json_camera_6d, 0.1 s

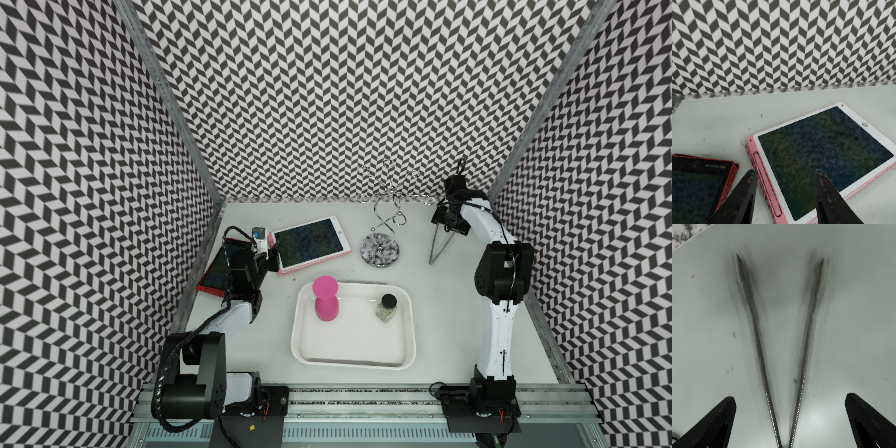R 410 8 1032, 22 31 92, 86 38 -33, 78. L -205 61 896, 13 -57 81, 99 11 -9, 39. Camera 910, -1 -63 -78
{"right": {"position": [0.410, 0.008, 1.032], "rotation": [0.459, -0.869, 0.186, 0.861, 0.383, -0.334], "gripper": 0.078}, "left": {"position": [-0.205, 0.061, 0.896], "rotation": [0.035, -0.816, -0.577, 0.990, 0.105, -0.089], "gripper": 0.039}}

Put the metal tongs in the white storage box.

{"right": {"position": [0.409, 0.000, 1.053], "rotation": [0.462, -0.877, 0.133, 0.861, 0.408, -0.303], "gripper": 0.079}, "left": {"position": [-0.205, 0.061, 0.896], "rotation": [0.035, -0.817, -0.576, 0.991, 0.105, -0.088], "gripper": 0.040}}
